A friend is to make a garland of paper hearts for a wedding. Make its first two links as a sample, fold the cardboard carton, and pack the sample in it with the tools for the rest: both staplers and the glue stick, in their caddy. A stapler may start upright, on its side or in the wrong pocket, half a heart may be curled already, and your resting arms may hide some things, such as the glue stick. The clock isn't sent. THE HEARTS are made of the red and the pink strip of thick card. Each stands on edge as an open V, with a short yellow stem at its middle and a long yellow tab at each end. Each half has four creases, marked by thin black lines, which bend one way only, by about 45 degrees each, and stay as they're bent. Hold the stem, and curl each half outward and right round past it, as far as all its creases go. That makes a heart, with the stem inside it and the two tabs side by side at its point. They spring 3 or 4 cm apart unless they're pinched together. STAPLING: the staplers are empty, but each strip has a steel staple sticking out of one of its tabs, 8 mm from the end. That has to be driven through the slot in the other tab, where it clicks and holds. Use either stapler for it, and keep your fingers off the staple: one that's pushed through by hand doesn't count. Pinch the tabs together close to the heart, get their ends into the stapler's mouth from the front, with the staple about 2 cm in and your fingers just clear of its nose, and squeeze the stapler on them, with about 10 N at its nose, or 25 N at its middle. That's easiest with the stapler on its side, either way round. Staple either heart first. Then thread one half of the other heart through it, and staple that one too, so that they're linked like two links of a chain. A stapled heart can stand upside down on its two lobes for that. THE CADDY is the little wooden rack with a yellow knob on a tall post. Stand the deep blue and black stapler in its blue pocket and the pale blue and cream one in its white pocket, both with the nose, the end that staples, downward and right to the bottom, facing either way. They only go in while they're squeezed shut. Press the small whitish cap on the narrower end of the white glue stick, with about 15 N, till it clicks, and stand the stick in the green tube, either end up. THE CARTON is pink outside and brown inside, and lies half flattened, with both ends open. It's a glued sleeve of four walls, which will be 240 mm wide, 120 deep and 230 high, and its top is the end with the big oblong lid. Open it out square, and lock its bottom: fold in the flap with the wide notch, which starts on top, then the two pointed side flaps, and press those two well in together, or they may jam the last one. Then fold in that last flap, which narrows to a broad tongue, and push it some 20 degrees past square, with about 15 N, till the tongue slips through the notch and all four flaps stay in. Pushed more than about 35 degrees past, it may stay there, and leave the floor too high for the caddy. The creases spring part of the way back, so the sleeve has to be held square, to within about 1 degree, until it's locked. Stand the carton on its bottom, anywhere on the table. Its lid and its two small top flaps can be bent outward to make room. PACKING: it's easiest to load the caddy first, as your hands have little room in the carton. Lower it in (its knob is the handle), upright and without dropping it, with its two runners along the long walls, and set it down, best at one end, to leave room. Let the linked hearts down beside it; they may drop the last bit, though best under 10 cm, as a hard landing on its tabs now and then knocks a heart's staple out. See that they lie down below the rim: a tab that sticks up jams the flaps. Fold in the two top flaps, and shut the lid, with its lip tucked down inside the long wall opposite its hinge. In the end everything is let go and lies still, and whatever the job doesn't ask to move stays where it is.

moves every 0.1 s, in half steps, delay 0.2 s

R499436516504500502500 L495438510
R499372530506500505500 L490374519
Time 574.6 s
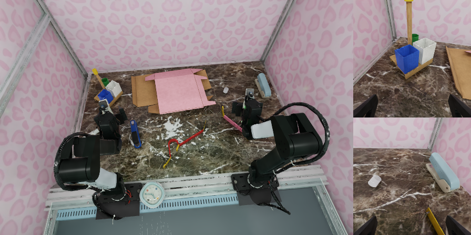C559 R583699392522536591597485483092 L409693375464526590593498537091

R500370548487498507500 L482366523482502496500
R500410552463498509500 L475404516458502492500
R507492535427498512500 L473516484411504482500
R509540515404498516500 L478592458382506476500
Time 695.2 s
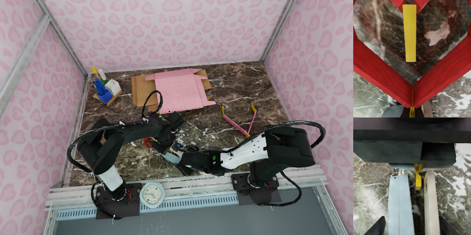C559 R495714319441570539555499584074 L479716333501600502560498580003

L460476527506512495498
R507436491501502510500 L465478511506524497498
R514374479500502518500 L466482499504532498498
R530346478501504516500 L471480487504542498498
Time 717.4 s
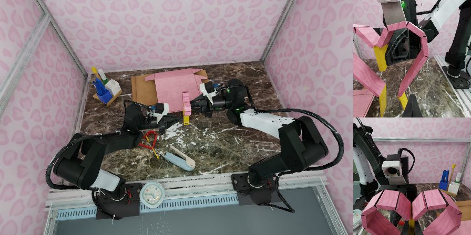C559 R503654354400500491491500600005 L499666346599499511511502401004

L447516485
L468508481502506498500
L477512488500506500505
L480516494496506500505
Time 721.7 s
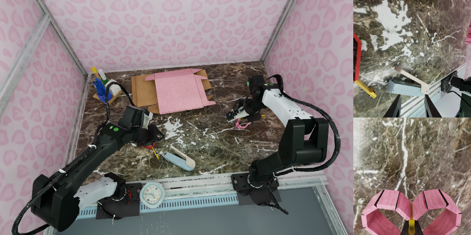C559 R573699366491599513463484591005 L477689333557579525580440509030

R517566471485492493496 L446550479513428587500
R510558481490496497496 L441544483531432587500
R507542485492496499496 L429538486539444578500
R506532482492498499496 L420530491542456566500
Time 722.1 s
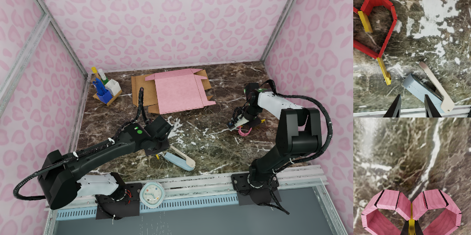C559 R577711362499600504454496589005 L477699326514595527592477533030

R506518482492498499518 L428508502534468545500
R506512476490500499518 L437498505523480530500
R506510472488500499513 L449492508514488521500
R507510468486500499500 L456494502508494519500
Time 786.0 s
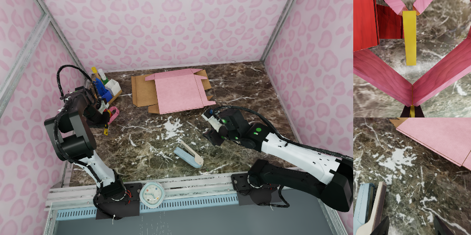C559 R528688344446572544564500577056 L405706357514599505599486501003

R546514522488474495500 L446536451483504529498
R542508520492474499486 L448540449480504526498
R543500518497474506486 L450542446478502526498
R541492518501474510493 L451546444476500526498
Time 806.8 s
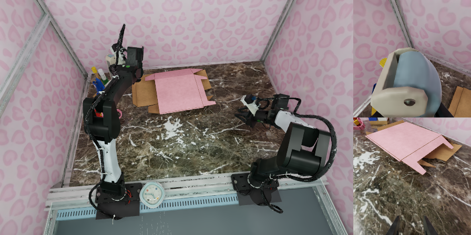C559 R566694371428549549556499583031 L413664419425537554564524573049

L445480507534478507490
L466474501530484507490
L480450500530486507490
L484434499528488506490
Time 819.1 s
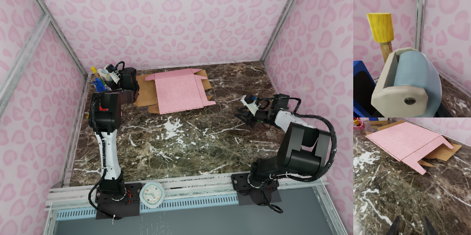C559 R566694371428549549556499583031 L399687421416516551552497586049

L502542500490504499490
L502542500490504499490
L504542500490504499490
L504542500490504499490
L504538500492504499490
L502530500494504499490
L502528500494504499490
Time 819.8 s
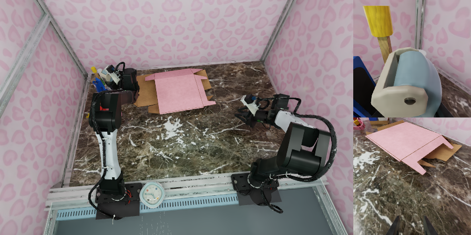C559 R566694371428549549556499583031 L399689421416516551552498586049

L504526502494504499490
L504526502494504499490
L504526502494504499490
L504526502494504499490
L504526502494504499490
L502526502494504499490
L502522502
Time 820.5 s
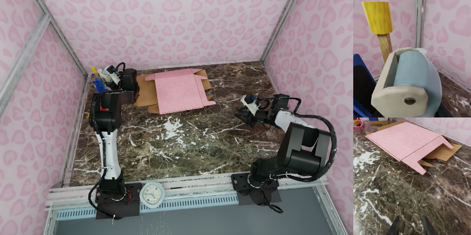C559 R566694371428549549556499583031 L399689421416517551552499586049

L502514500
L502512500
L502512500
L502512500
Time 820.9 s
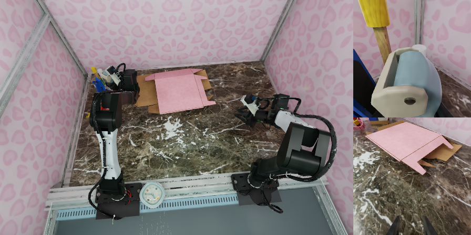C559 R566694371428549549556499583031 L399691421416517551552500585049

L502512500
L502512500
L502512502
L502512502
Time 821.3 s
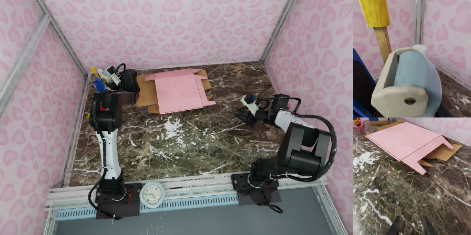C559 R566694371428549549556499583031 L399691421416517552552500585049

L502512502
L502512502
L502512502
R516480542508494505486 L502476504504502498490
R535460585513490507486 L501440506512502499490
R545452610517486514482 L502470502504500498524
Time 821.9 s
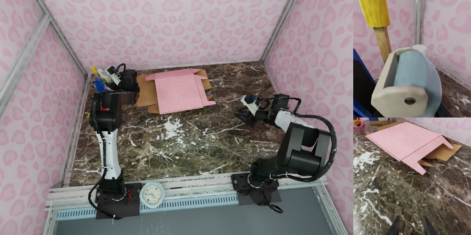C559 R566694372428549549556499583028 L399691421416517552552500585049

R543454604519484518489 L502502500496500500524
R535462585514482521489 L500502500498500500522
R531466579512482523500 L498496498
R525470562510486521500 L498496496
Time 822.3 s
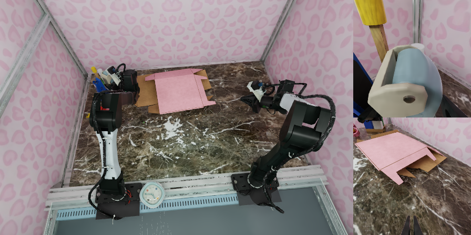C559 R574688390424542549552495585002 L399691422417518553554500584071

R516474544508488519500 L498496496
R501492506498492518500 L527464466504496500500
R493508485493496515500 L558430435508496499500
R492512477491498513500 L573414404510496499500
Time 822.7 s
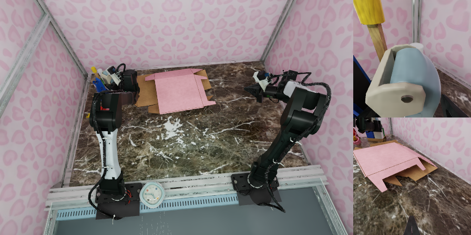C559 R578685402418533546547493588000 L399692422417518553554500584072

R494512479491498509500 L581386397516494497500
R497506486493500507500 L564398405523498490500
R497506488493500507500 L548428412524502482500
R499506488495500508500 L540464431525514468492
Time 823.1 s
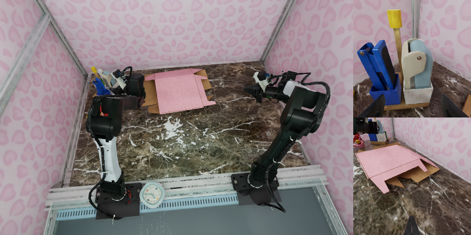C559 R578686402416532545546496589000 L412685410420519557558498582072

R499506488495500508500 L544478454530524458492
R499506488495500508500 L554484479537538445490
R499506488494500505500 L563486493544546438494
R499506488494500505500 L568486504546552430491
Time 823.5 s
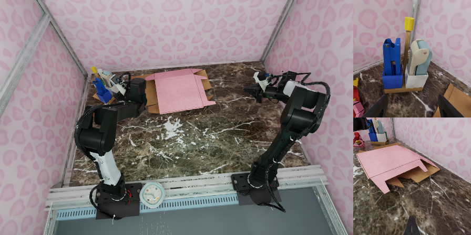C559 R578686401416531545546496589000 L418681400429524566563481575063

R499506488494500505500 L569478512549554426493
R499506490495500506500 L573470516549558424490
R499506490495500506500 L571464516549560424493
R499506490495500506500 L577478517541562423490
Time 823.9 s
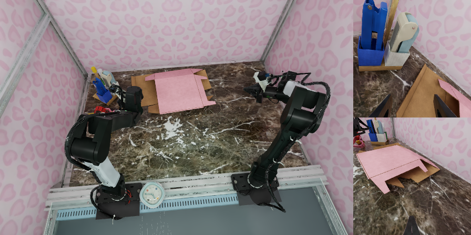C559 R578686401416531545546496589000 L427686398457533584568450554052

R499506490494500505500 L583490517535564423494
R499506488494500505500 L587484518531568424491
R499506488494500505500 L587482514528572426493
R499506490495500506500 L589456516530576428500
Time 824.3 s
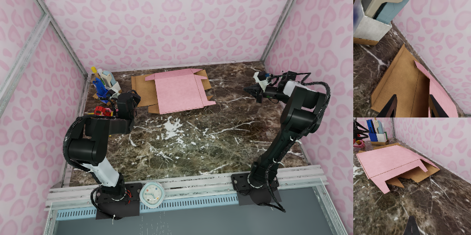C559 R578686401416531545546496589000 L435691399494531595554421529040

R499506490495500506500 L590430522534580431500
R499506490494500505500 L593430516530584436500
R499506488494500505500 L591432510527588442500
R499506488494500505500 L580448499522578454500
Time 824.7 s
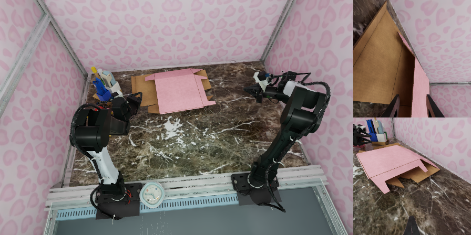C559 R578686401416531545546496589000 L445696401534522591529405512034

R499506490495500506500 L569468492517570463500
R499506490495500506500 L555486493514552475500
R499506490494500505500 L541500495514540483500
R499506490494500505500 L528510502515524491500
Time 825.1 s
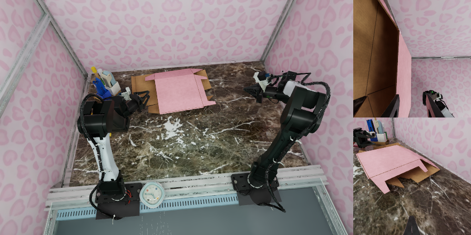C559 R578686401416531545546496589000 L456697402567506574506400503034

R499506490494500505500 L521516510514514495500
R499506490494500505500 L519506514514506497500
R499506490494500505500 L517496517514502499500
R499506490495500506500 L516494505510500499500
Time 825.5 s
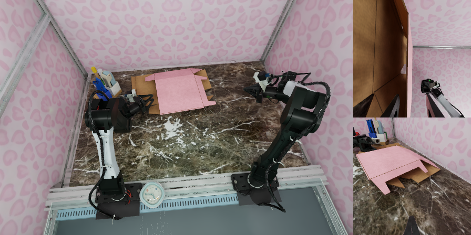C559 R578686401416531545546496589000 L460704402576502565501400503034

R499506490495500506500 L514498495504500498500
R499506490495500506500 L508496495
R499506490494500505500 L504496496
R499506490494500505500 L506492503
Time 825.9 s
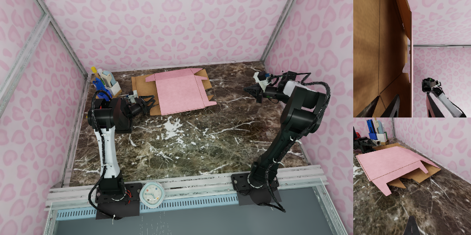C559 R578686401416531545546496589000 L461706402577501564500400502034

R499506490494500505500 L506492503
R499506490494500505500 L504490504
R499506490495500506500 L504492502
R499506490495500506500 L506492503
R499506492495500506500 L506492505
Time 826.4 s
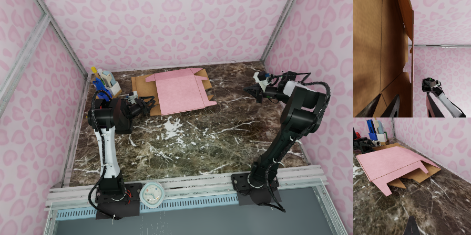C559 R577686401416531545546496589000 L461706401577501564500400502034

R499506492495500506500 L504492504
R499506492495500506500 L504492502
R499506490495500506500 L506492505
R499506490495500506500 L504492504
R499506490495500506500 L506492505
R499506490495500506500 L515490513506498501500
R499506490495500506500 L524488524508496501500
R499506492496500504500 L537488531508496501500
R498504496 L539488537508494501500
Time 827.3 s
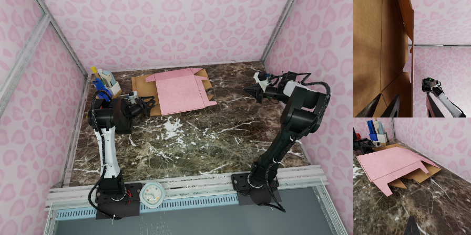C559 R578686401416531545546497589000 L462706402577501564500400502034

L527490532506494501500
L519494532504492500500
L514494529502492500500
L516494529502492500500
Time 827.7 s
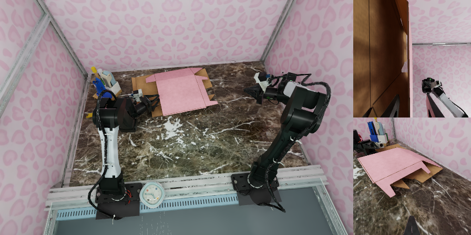C559 R578686400416530544546498589000 L468706404578500563500400500034

L518494526504494500500
L514494523504494500500
L514492523504494500500
L516494523502494500500
